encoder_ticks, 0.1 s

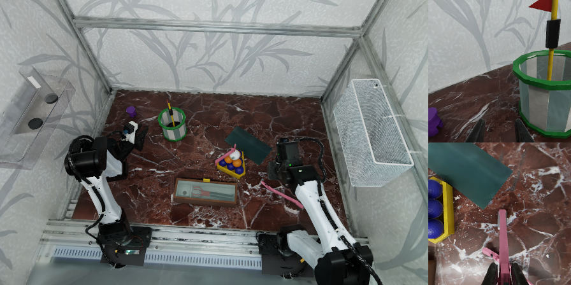R joints 13 59 46 -47 7 11, 255 -265 139, 49 0 -87, 1 -100 0, 12. L joints 15 119 32 84 38 11, 436 305 101, 91 -42 -4, -42 -89 -16, 30. Camera -139 -43 972, 51 3 -86, 6 -100 0
2198,2723,2569,1518,2122,2173,12,2214,3398,2407,3000,2485,2178,30

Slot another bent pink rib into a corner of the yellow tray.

2198,2723,2569,1518,2122,2173,0,2253,3431,2445,2972,2509,2157,30
